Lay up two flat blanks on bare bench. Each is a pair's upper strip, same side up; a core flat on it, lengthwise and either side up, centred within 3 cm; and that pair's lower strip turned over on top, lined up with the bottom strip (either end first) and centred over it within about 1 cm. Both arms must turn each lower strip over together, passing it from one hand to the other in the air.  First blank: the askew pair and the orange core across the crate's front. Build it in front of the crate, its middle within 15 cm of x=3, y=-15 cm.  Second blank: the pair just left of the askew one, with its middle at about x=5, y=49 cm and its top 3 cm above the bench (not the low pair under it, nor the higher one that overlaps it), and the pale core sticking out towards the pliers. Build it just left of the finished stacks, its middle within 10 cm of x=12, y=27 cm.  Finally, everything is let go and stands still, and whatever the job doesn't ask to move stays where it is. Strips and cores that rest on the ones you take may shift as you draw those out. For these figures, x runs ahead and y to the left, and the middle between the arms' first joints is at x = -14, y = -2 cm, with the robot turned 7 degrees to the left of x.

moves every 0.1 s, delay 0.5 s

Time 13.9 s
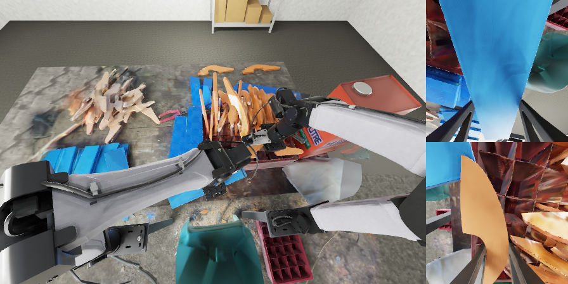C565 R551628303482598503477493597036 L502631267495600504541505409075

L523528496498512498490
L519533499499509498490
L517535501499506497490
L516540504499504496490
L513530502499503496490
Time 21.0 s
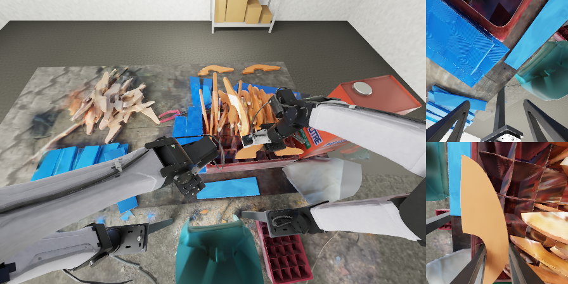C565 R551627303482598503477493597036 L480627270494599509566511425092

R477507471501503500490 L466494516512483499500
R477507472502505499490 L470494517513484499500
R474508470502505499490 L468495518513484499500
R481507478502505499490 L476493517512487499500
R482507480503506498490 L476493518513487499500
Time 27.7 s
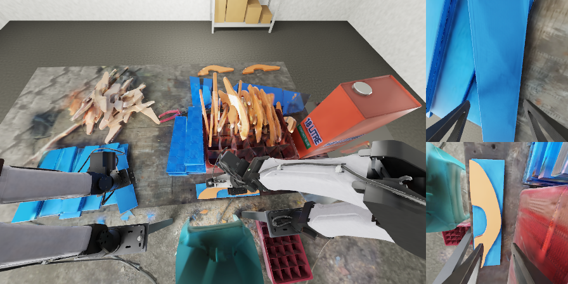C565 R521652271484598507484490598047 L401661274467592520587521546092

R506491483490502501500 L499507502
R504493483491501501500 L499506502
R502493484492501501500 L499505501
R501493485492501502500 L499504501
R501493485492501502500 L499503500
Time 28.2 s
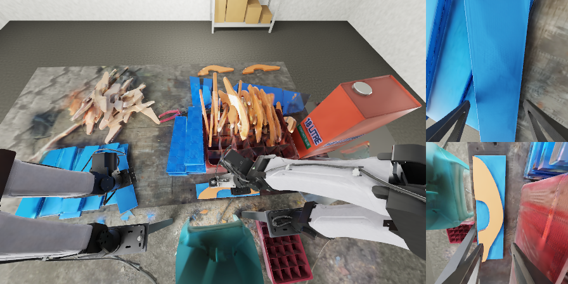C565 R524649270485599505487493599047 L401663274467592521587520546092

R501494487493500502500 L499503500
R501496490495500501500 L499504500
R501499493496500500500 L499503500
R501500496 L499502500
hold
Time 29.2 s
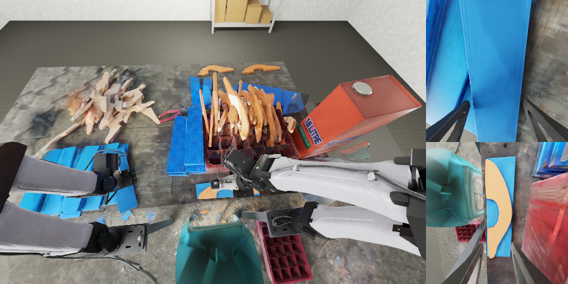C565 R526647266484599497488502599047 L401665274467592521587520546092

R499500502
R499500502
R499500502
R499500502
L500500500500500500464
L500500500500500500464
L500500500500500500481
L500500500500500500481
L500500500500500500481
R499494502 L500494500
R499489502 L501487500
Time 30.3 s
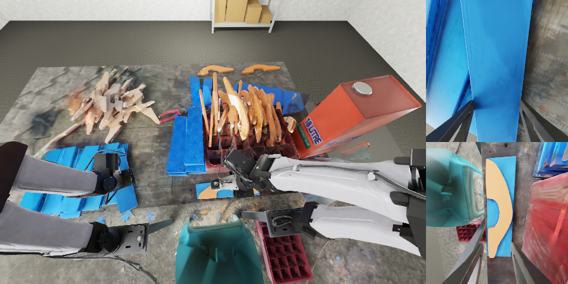C565 R526647266485599496488502599047 L401665275467592521586520546076

R498478502502499502540 L505474501502500498490
R497467502503499505540 L510463502503499497490
R496461503504497510526 L518458502506499492490
R496461503504495513505 L526460500506499487490
R496465501505492515500 L534464501508500481490
R494468499506490517500 L540466504510500477490
R493471497507488519500 L543466506511500475490
R494475495507487519500 L544464509512501474490
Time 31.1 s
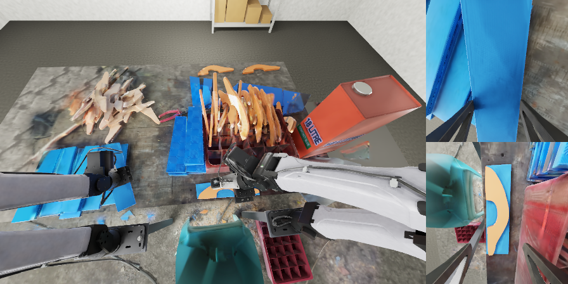C565 R525643266482598498488500599087 L400658276466591526586519547076

R492477496509487519500 L545461511512502473490
R488474499511486521500 L545459512513503472490
R485472501513486522500 L546458512512504471490
R484470503515485522500 L547457512512504471490
R483471504516485521500 L548456512512506471490
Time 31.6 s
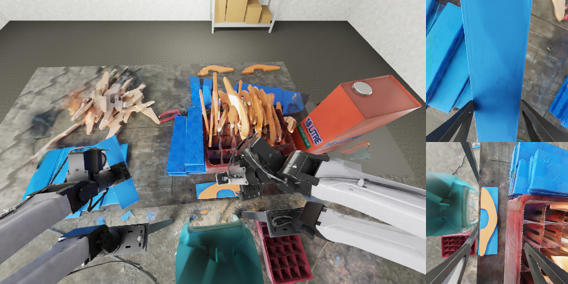C565 R523627270460591507484485598091 L409643278480589540586496551076

R483471505517485521500 L550454511513507470490
R482472508518485521500 L551455509513508470490
R481472510519485521500 L554455507513510470490
R480473513521484521500 L556456504512512470490
R480473515522484522500 L557456503512513469490
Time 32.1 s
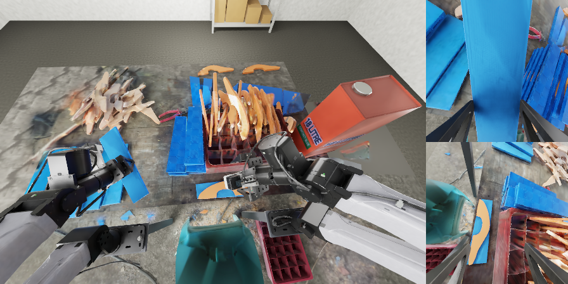C565 R522618271440579513478469592091 L421631282504584555581465548076

R479473517524484521500 L558456503513514469490
R479474517524484520500 L558457502513515469490
R482479511519487516500 L544467500510512477490
R484478511520487516500 L543465499510513477490
R484477512522486516500 L546462499511514476490
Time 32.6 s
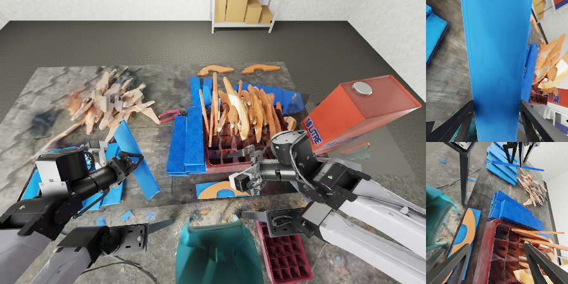C565 R518610275423562517476448582091 L436620283531572562569438538076

R487482509518489513500 L540466499510513479490
R487481509519488513500 L542463498510514478490
R487479510521487514500 L545460498510515476490
R490483508517489511500 L539465496509514480490
R489481508519489512500 L540463495509515479490
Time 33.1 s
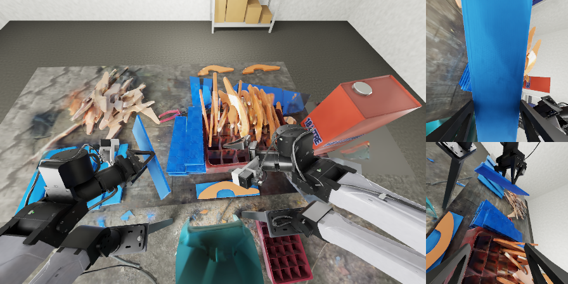C565 R513605282412544517477429567091 L451613284554556563553419527076

R488475509523487513500 L543459495509516478490
R489479508519489511500 L538461494510516481490
R489476510521489512500 L540458493510517479490
R488471511523489513500 L539457492510517479490
R489473512521490512500 L539458490510517480490
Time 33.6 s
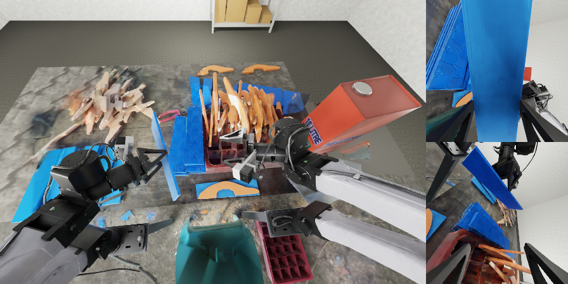C565 R510602287406532514480417552091 L464608284570541558538409519076

R490474511521490511500 L535458489510516481490
R491475509521490510500 L530458489511514483490
R492477508519491509500 L527461489510514484490
R493481506517492508500 L524463489510513486490
R495484503514493507500 L519465490509511488490
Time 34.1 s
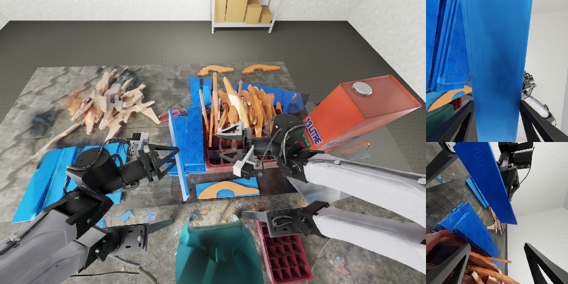C565 R507600291403521509484409538091 L475603284582529550525404515076

R495486503513493506500 L517466490509510489490
R495486504513493506500 L515467490509510490490
R495486506513493506500 L515470491509510491490
R495488506513494506500 L515470491509510492490
R495489505512494506500 L514470491509509492490
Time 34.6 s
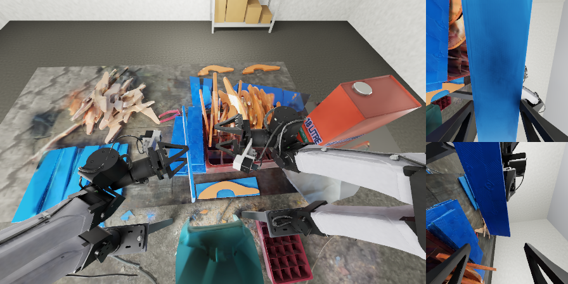C565 R504595296401511503490403521091 L484599283590516541512401511076

R495489504512495505500 L512471491509509493490
R497490502510496504500 L511471492509508493490
R498492501508497503500 L510473493508508494490
R499494500506497503500 L510474493508507494490
R499496501505498502500 L510474493508507495490
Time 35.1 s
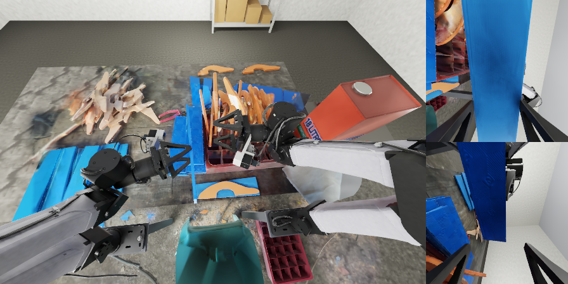C565 R503592298400506499494401511091 L487597283591511539507401510076

R498496501504498502500 L508477494507506495490
R498496501504499502500 L505484496505504497490
R499497501503499501500 L502491497503502498490
L501496498
L500498499
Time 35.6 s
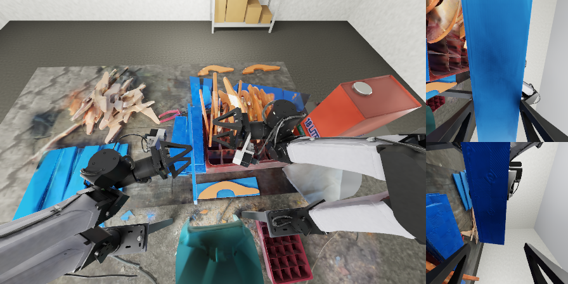C565 R502591298400503496497400504091 L488594282593508537505400508076

hold
hold
hold
hold
hold
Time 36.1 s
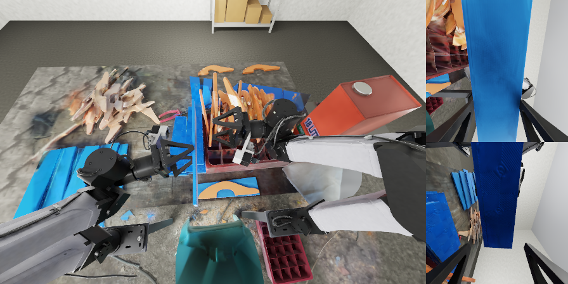C565 R502590299400502495498400501091 L490590281595503532502400503076

hold
R493500496
R486499493501500501500
R478498489
R474498487
R478499491500502501500
R482499496500504500500
R485499499499504500500
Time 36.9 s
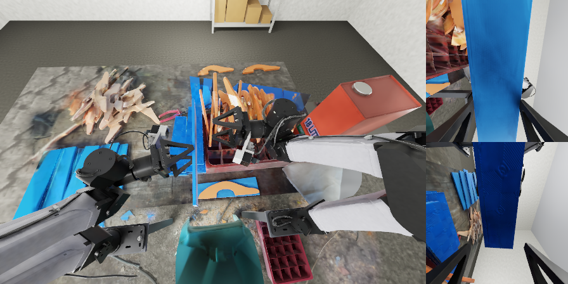C565 R501590298400502494498400500091 L490589281595502532502400502076

R486499498499504500500
R488499499499504500500
R491500501499504500500
R492500501499504500500
R491500500499504500500
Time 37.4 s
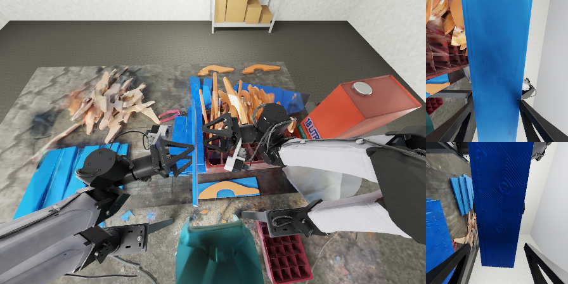C565 R494589293401501490499400498091 L490589281595502532502400502076

R490500498499504500500
R491500499499503500500
R492500500499504500500
R494500502499504500500
R495500502499503500500
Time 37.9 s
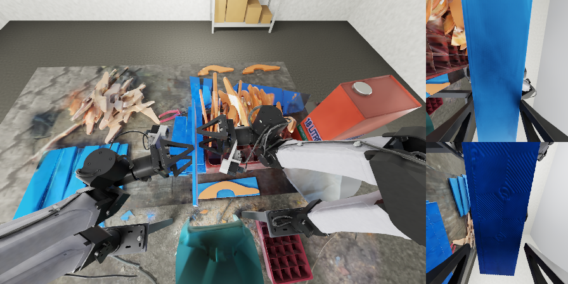C565 R491589291400501490499400498091 L490589281595502532502400502076

R496500503499503500500
R497500503499503500500
R497500502499503500500
R497500502499503500500
R497500502
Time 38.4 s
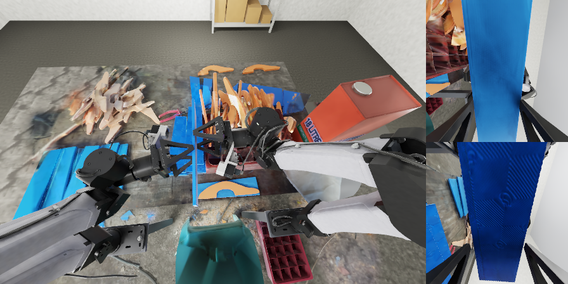C565 R489589289400501490499400498091 L490589281595502532502400502076

R498499501
hold
hold
hold
hold
hold
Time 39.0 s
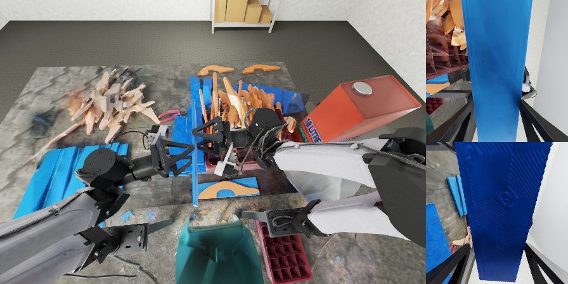C565 R488589290400502492499400498091 L490589281595502532502400502076

R500499499500500501464
R500499499500500501464
R500500499500500500478
R500500499500500500478
R500500499500500500478
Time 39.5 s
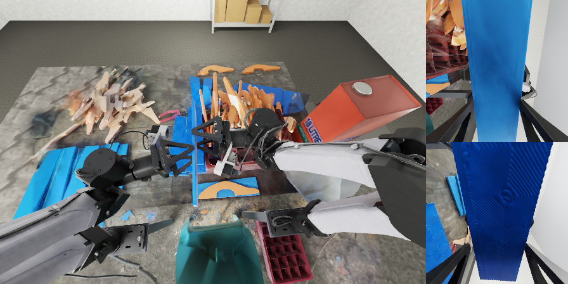C565 R488589290400502493498400499091 L490589281595502532502400502076

L500500500500500500517
L500500500500500500518
L500500500500500500514
hold
hold
hold
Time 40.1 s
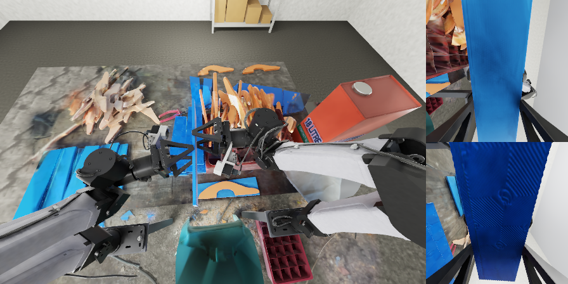C565 R488589290400501494499400499078 L490589281595503532502400503077

L495500498
L490500497
R503501499499501499490 L478502495500499501500
R504502498497501498490 L468506494499499503500
R507505495493503496490 L461511497498497506500
R510507491489505493490 L459515498497496509500
R510506492489505494490 L471518497496498509500
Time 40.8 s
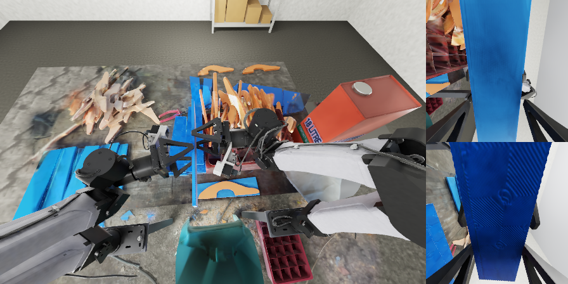C565 R488589290400501493499400499078 L490589280595502532501400502092

R510507490486506492490 L472524501494497512500
R511512488483507490490 L471528506493495515500
R511514488483506490490 L473524508494494513500
R512514487483507489490 L472516510496494514500
R513518487481508487490 L470513512497494516500
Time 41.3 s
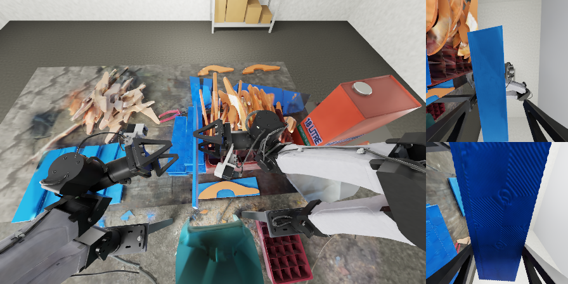C565 R489590289400503496497400502078 L477586281591501541502400497092

R512519487482507488490 L472509511497495514500
R513519486481508487490 L471510510497496515500
R515522486479509486490 L468513510495496516500
R514521487481507487490 L472512509496496514500
R515521485481508487490 L470513510495497515500
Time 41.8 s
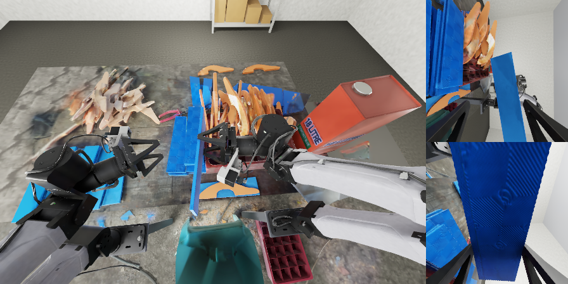C565 R493590286401511504489402517078 L463593286583518553519402504092

R516523484480508485490 L467516512494496517500
R514520484482507487490 L469512512494496515500
R516520484482508486490 L468512512494496516500
R517520484481509485490 L465513512493497517500
R515516485484507487490 L468512512493497515500
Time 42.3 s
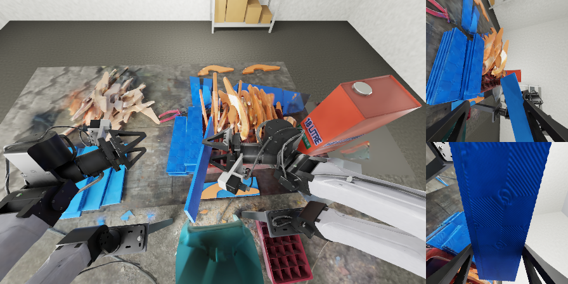C565 R497593282404524511481408535078 L450596292571533561536407509092

R515512486485508487490 L466512512492498516500
R515510487485508487490 L464514511491499517500
R512505489487507489490 L467512510492499515500
R513505489487508489490 L466515510491500516500
R515507489486509488490 L465518509489502516500
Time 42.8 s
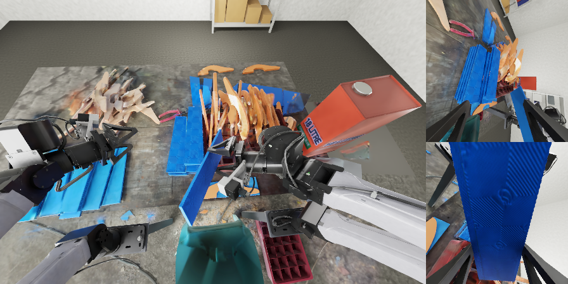C565 R501599278409539514473419552078 L439600297560549564551415517092

R513505490488508489490 L469516509490502513500
R514506491488508489490 L468520507489502514500
R514508492487509487490 L467523506488504515500
R512507492489508489490 L471521505489503513500
R512509493489508488490 L469524505488504513500
